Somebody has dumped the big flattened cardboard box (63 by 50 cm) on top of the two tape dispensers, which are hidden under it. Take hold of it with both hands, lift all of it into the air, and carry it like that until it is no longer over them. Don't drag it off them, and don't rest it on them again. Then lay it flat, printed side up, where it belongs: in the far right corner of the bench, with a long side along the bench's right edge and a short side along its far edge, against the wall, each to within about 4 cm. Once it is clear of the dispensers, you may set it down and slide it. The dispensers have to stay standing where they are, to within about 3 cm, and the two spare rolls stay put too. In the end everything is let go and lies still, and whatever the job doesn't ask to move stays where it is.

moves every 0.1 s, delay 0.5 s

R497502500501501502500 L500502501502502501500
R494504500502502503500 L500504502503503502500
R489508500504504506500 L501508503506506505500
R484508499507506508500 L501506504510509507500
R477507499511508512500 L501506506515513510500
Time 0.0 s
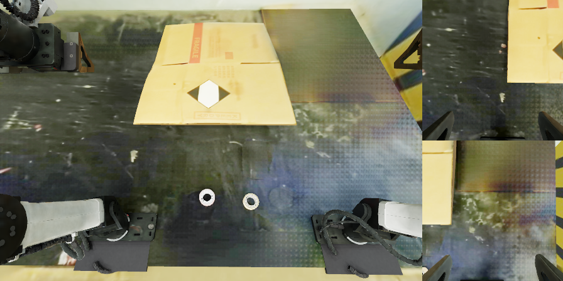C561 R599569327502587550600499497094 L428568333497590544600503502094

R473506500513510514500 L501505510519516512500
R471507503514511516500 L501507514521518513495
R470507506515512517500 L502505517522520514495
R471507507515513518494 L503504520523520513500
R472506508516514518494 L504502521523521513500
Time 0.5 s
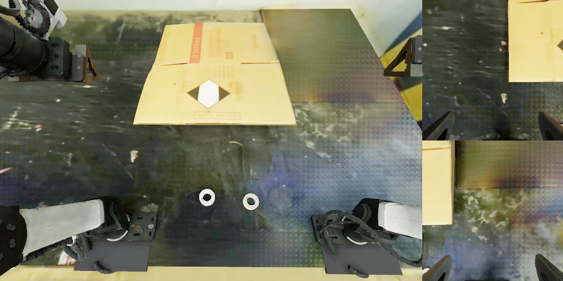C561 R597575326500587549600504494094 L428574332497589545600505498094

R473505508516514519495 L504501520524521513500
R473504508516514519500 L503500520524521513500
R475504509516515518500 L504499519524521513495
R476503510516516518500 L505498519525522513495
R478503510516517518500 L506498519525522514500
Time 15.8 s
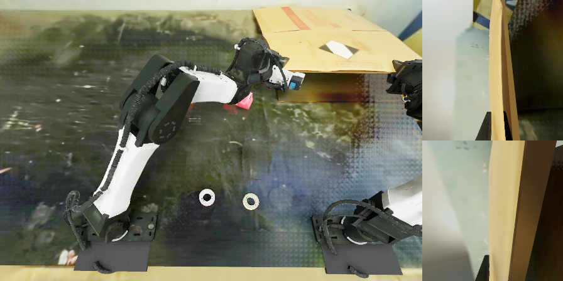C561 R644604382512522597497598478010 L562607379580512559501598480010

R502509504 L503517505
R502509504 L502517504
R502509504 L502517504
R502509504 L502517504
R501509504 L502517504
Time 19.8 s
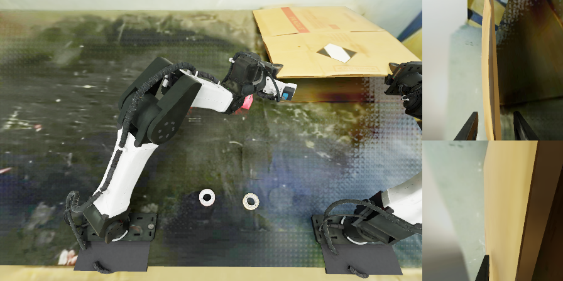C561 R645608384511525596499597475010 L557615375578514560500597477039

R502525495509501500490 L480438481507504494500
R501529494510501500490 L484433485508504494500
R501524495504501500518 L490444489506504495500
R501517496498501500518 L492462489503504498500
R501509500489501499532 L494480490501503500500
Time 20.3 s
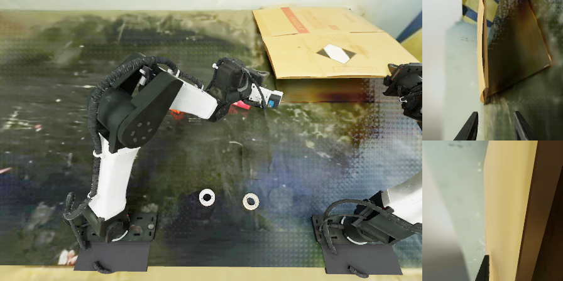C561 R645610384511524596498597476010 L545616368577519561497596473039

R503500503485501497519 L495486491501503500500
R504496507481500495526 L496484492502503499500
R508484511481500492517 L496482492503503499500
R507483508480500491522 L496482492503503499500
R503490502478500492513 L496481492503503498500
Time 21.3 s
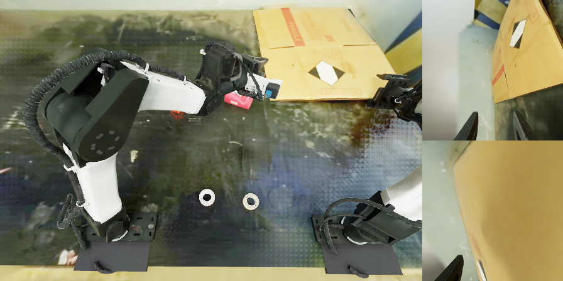C561 R646629384508549587492587452071 L540600364578514561501597477039

R504491462498501494500
R504483460499501494500
R504476462500500494500
R502462470501499494500
R501454480502497494500
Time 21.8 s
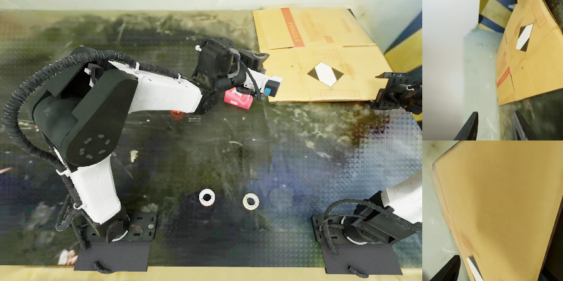C561 R644631378507563578494578438075 L540596363580511559501598480039

R500454487502497494500
R498467491501497495500
R500471495500497496500
R502470498501497495500
R504465500502498494500
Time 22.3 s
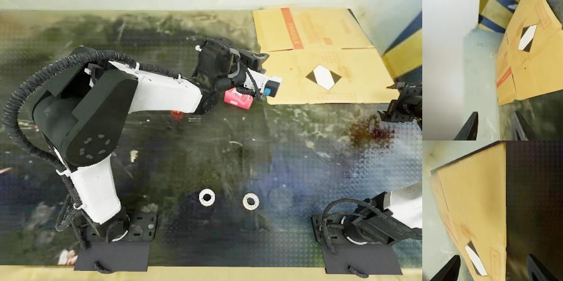C561 R646626364510565576492576436075 L540596363580511559501598480039

R504463500504498493500
R504465501504498493500
R504468501503498494500
R504470501503498494500
R504469501503498493500
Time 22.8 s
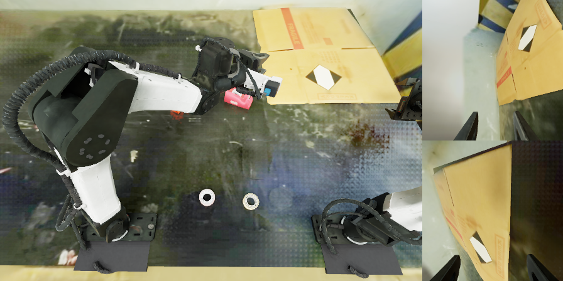C561 R644619360508566574492575434075 L540596363580511559501598480039

R504468500504498493500
R505470501504499493500
R505473502504499493500
R505476502504499493500
R505477502504499493500
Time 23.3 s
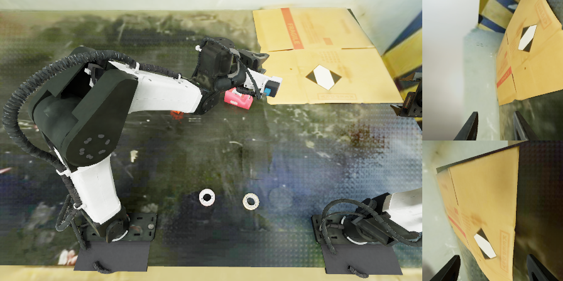C561 R644615360508567574492575434075 L540596363580511559501598480039

R505476503504499493500
R505476503504499493500
R505478503504499493500
R504486501503499495500
R503496500
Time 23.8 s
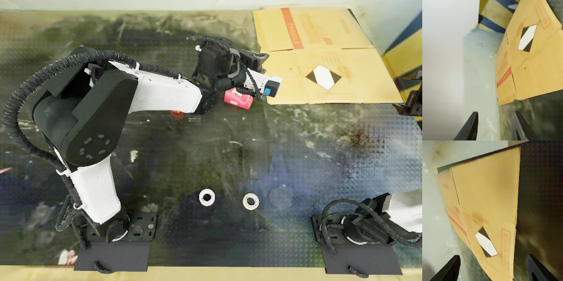C561 R644613360508567574492574434075 L540596363580511559501598480039

R502502500
R501502500
R501502500
R501502500
R501502500
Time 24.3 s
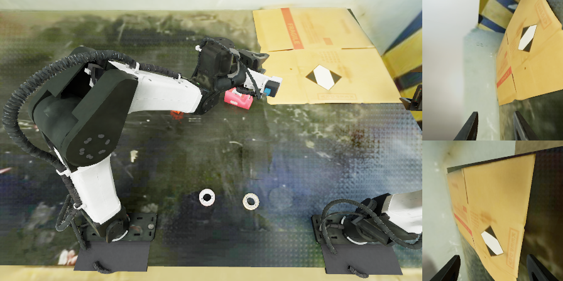C561 R645607360510563577497577437075 L540596363580511559501598480039

R501502500
R501502501
R501502501
R501502501
hold
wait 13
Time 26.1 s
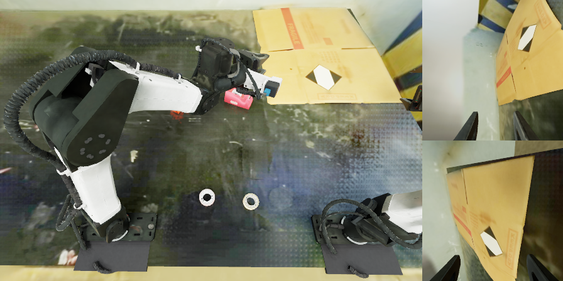C561 R645607360510563577497577436075 L540596363580511559501598480039

hold
hold
hold
hold
hold
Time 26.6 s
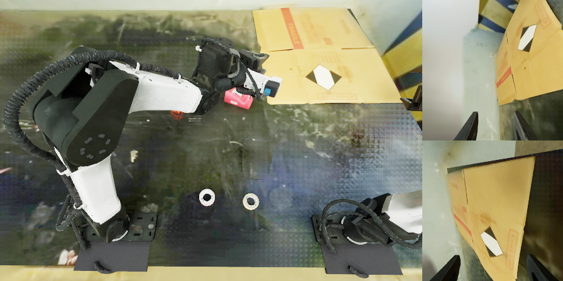C561 R645607360510563577498577437075 L540596363580511559501598480039

done
